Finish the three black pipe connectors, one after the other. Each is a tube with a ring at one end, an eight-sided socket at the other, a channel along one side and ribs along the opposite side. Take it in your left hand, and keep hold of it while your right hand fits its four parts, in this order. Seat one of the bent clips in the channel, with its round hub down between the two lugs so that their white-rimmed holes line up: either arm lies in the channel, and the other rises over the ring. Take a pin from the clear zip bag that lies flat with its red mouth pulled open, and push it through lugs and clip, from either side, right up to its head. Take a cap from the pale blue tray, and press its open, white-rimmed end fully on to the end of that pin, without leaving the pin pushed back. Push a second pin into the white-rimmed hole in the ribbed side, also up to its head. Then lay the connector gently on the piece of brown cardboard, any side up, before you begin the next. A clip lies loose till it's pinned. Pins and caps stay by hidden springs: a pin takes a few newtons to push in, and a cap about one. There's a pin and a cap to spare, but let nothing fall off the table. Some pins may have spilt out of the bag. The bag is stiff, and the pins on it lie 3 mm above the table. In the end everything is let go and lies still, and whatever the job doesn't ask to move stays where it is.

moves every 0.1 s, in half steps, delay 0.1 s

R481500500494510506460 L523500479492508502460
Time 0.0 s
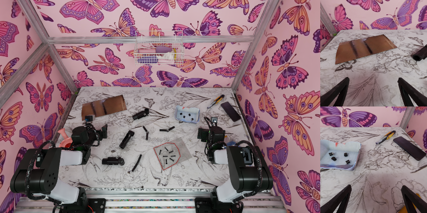C552 R569706370514550586599496486091 L410704377502538593600498499092

R461500501489518514460 L546500461485516505460
R456496502488522516460 L554498454482520505479
R462488504488532519474 L558500447478522508500
R468490498484540521484 L559516438472524510500
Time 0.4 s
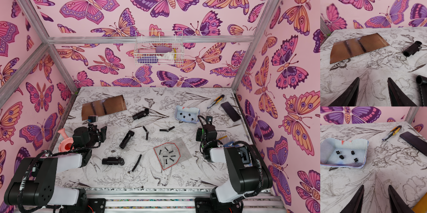C552 R561707371513555583599500484037 L417702373508541591600499492052

R473496494484538518500 L557520441472522510500
R472498492481540519500 L556520439472522510500
R473504487478542519500 L557520437469522511500
R475506487479538515500 L550514444472520510500
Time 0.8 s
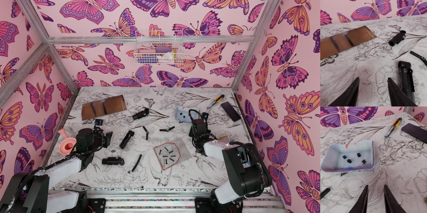C552 R552704372518562577595509470027 L427703363518552584598500479052

R472512484476538515500 L551504447475520510500
R471516479474540514500 L552498448476520511500
R474514481477538514500 L550494451479520510500
R465510480476540515500 L548502462480516509500
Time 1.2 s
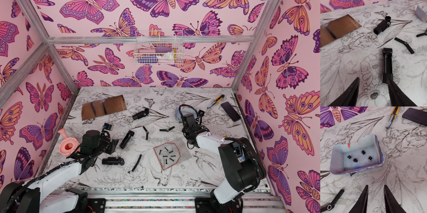C552 R544704373521570568589516456027 L437704353526563573594501466052

R462510478472544518500 L546512470480514509500
R451508480471548519500 L536522492487508506500
R446506477470550521500 L522530514491502503500
R448510469467550522500 L509516523
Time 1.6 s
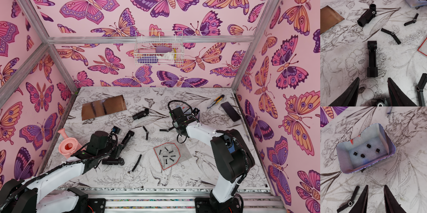C552 R533703374522579557577521440027 L444708347530571564590501456052

R449514465464550522500 L507494526506496499500
R448514462463548521500 L505474525510498495500
R444514462463546521500 L507472523510498495500
R442512461462546523500 L506474520509498497500
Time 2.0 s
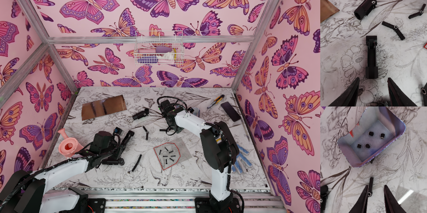C552 R521702376520588543559524423027 L444712348528574561590501457052

R442510458460546522500 L505476518509498497500
R442510458460546522500 L505476518508498495500
R445510455459544519500 L503476518507498497500
R468510453465532511500 L504478517507498497500
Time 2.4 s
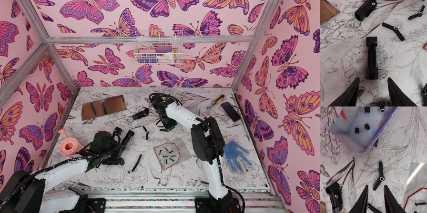C552 R508702377512595528539521410027 L444712348529573562590501457052

R475514458469528508500 L504478517507498497500
R482518462471524505500 L504478517507498497500
R477520473475520503500 L504478517507498497500
R484518473478516500500 L504478517507498497500
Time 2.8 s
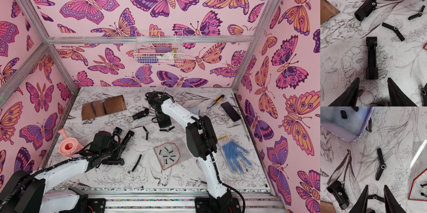C552 R501702376506598518525516404027 L444712348529573562590501457052

R493520474481510497500 L505478515507498497500
R502518475483506494500 L505480515507498497500
R502520482485504493500 L502484511
R504522483488502492500 L502488508
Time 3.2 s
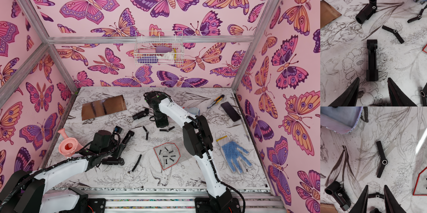C552 R498704377504599513520512403027 L445710349529572563590502457052

R505522484488502492500 L502488508
R504522486489502491500 L502490508
R505518489491500492500 L502490508
R507514485491500492500 L503490507
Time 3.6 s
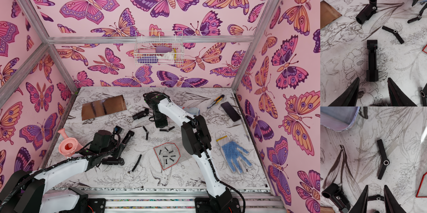C552 R497707377504599512519511403027 L445710349529572563590502457052

R509508482491500492500 L501492506
R509506482491500492500 L501492506
R509506482491500492500 L501492506
R509506482491500492500 L501492506
R509506482491500492500 L501492506
R509508482491500492500 L501492506
R509508482491500492500 L502494504
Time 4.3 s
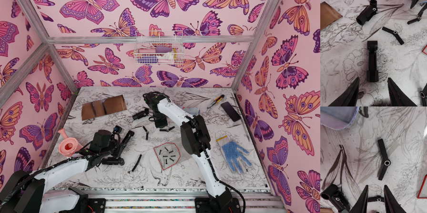C552 R497707377505599512519510402027 L445710350529572564590502457052

R508506484493500493500 L501494503
R508502488494500494500 L501494503
R506500490 L501496503
R505502492 L501496503
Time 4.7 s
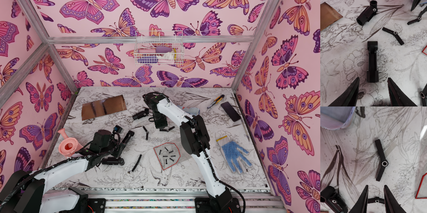C552 R497708377506599510520508402027 L445709350529571564591502458052

R506504490 L501496503
R506504490 L501496503
R506504490 L501496503
R506504490 L501496503
R506504490
R506504490
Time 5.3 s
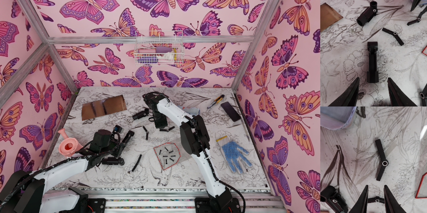C552 R497708377506599510520508402027 L445709350529571564591502458052

R505504492
R505502492
R506502494
R506502494
R506502494
R506502494
R505502496
R505502496
R505502496
R506502494
R506500494
R505500496
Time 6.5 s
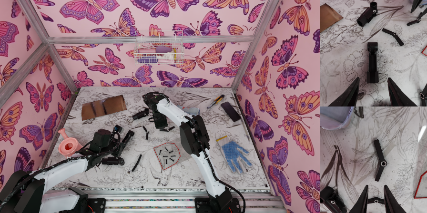C552 R497708376507599509520507402027 L445709350529571564591502458052

R505500496
R505500496
R504500498
R504502498
R504502498
R504502498
R504500498
R504500498
R504500498
hold
R504520498496502495500 L500514507494498501500
R505534496493502493500 L501526513491498503500
R505536496492502495500 L501530513490498505500
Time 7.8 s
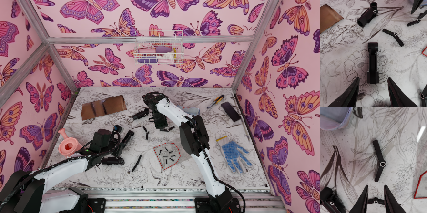C552 R498709376508599507520506402027 L445709351529571564591501458052

R505534496492502495500 L501538506487498506500
R505524496493502496500 L500538500487500506500
R503520499495502497500 L498536499490500505500
R504514498 L499530497491500503500
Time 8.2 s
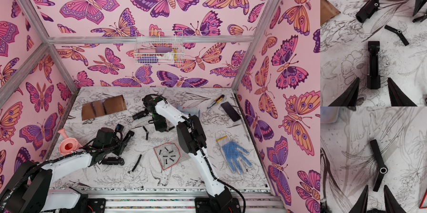C552 R498715376510599504519502402027 L445713352527575561591501458052

R505508496 L498526496492500505500
R505500496 L499528494491500503500
R505498496 L499530494490500505500
R505498496 L499532494490500505500
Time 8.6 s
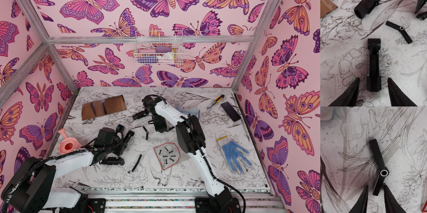C552 R498716376511599503519501402027 L445715352526577559591501459052

R505498496 L499530494491500503500
R505498496 L499526494493500503500
R505498496 L499520494493500503500
R505498496 L499516494493500503500
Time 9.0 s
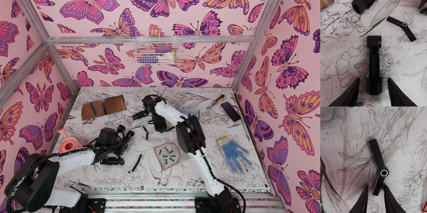C552 R498716376511599503519501402027 L445717352525578557591502459052

R505498496 L497516493493500503500
R504498498 L497518493493500503500
R505498496 L497520491493500503500
R505498496 L497520491493500503500
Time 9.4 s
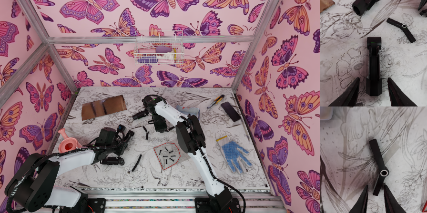C552 R498716376511599503519501402027 L445717353525578558591502459052

R505498496 L497520491493500503500
R505498496 L497520491493500503500
R505498496 L497520491493500503500
R505498496 L497518491493500503500
R504498498 L498512492
L497508493
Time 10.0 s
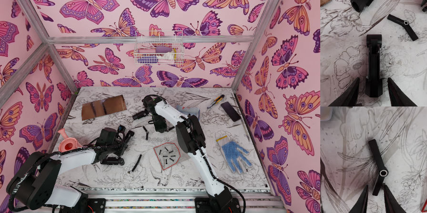C552 R498716375511599502519500402027 L445719352524579556591502459052

L499506494
L499506494
L497506493
L499506494
L499506494
L499506494
L499506494
L499506494
L499506494
L499506494
L499504494
L497508493
L498510492
L498510492
L498510492
L498508492
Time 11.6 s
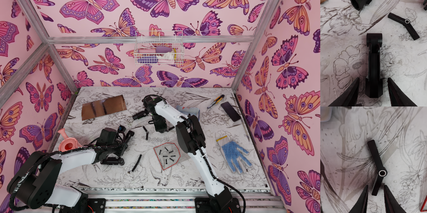C552 R498716375511599502519500402027 L445719352524579556591501459052

L498508492
L498508492
L498508492
L498508492
L497508493
L499506494
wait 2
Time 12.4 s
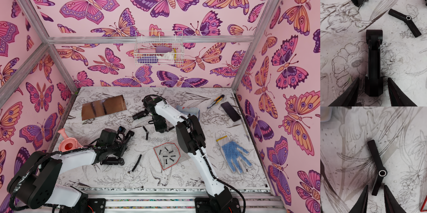C552 R498716375511599502519500402027 L444720351524580555591501459052

hold
R500502500 L500500500
R500506500 L502498501
R500506500
R500506500
R500506500498500499473 L502498501500500500460
R500506500498500499473 L502498501500500500460
R500506500500500500491 L502498501500500500466
R501508498498500499492 L502498501500500500471
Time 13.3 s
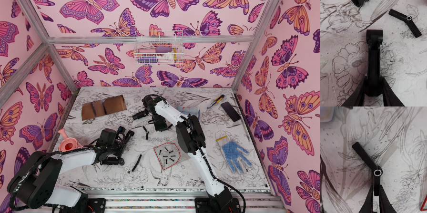C552 R498716375511599502519500402009 L444720351523580555591502459030

R502510497498500499492 L502498501500500500471
R502510497498500499492 L502498501500500500471
R502510497
R502510497
R502510497
R502510497
R502510497
R502510497
R501508498
R501508498
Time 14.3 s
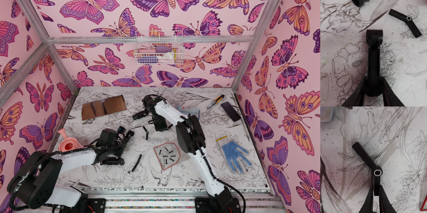C552 R498716375511599502519500402009 L444720351523580556591502459030

R501508498
R501508498
R501508498
R501508498
R501508498
R501506498
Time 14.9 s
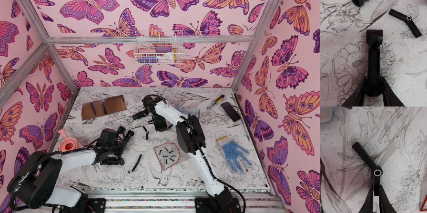C552 R498716375511599502519500402009 L444720351523580555591502459030

R500506500
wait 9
R498476489
R495448478500498500492
R496432473
R500410460500486507492
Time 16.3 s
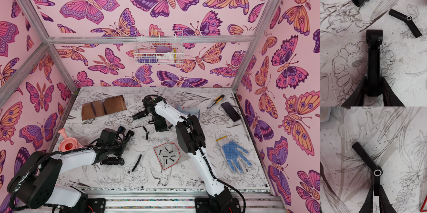C552 R498716375512599502519500402009 L444720351523580555591502459030

R499390450503472518492
R501388453506460528492
R496400469509454534492
R492426483510450537492
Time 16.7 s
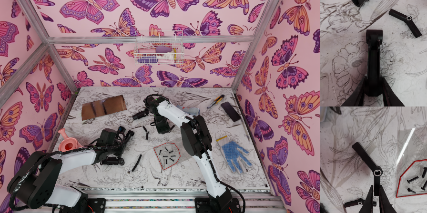C552 R500707366506600499529497404009 L444720351523580555591502459030

R493446486510448537492
R496452488509450534492 L500468500
R494446491511452535492 L500438500501502498490
R488442497513460532492 L500424500
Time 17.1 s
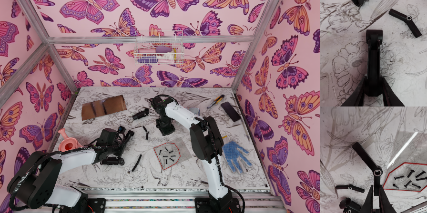C552 R502704361492600497549501413009 L444719351523581555591502459030

R488442492513458535492 L507420507509514501490
R491442487512454536492 L513434509509528508490
R493442481511450538492 L519460507511540512490
R490438482513448539492 L527474510516548512490
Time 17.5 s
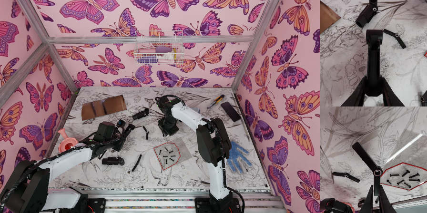C552 R504701358479598495563509423009 L446706355526577558588505454030

R488438478515446540492 L529486514517552514490
R486438474515444540492 L530490519520552513490
R485438471513444542492 L534486529522554510490
R485438471513444542492 L537480531526554507490
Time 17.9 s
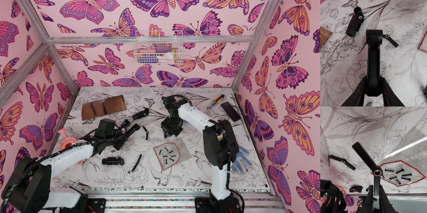C552 R505698354466593490576521439009 L450706357534576555575514435030

R484440466512444541492 L538478534529556507490
R485440460510444540492 L541478533529556507490
R484438454509446541492 L539478532529556507490
R486438451509446541492 L540478530527556506490
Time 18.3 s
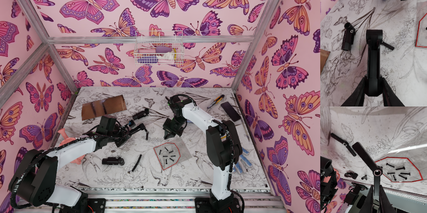C552 R505695350455587481584535459009 L454705362543573552555524420030

R486436448509446541492 L541478529528558504490
R482436446509446541492 L540478526527558506490
R481436445508446543492 L541480521527558506490
R484436444506446542492 L540480519526558505490
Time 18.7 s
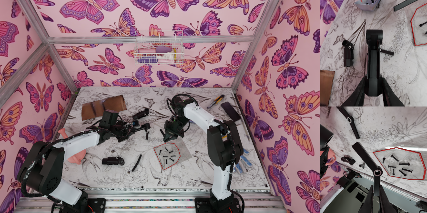C552 R504692345447580470585548479009 L459703368553570548532536412030

R484436444506448542492 L540486512523556505490
R483438449506448542492 L540490509522556507490
R481442474510454540492 L541492503519556507490
R482446495512462536492 L542492501519558507490
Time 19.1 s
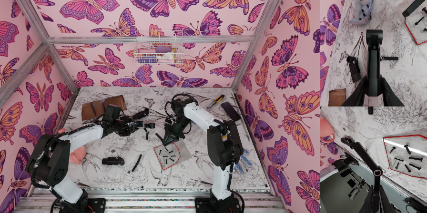C552 R504689338444573459580560498009 L465701373561567543510547412030

R483454522515476529492 L545492496518558509490
R486458536518486521492 L547494490518558509490
R491462530514494516492 L551496483516558508490
R491466513509496513492 L553498477513558509490
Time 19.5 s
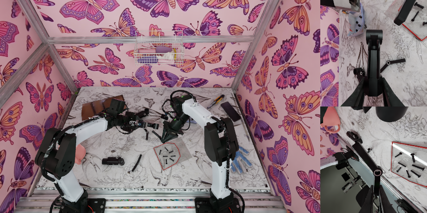C552 R503686342443569456572568514009 L472698378567566534483558420030

R493470500503496509492 L552498474513556509490
R492470497503498509492 L549498472510552506490
R492470497502498508492 L540500471507544504490
R492470497502498508492 L533502471502536504490
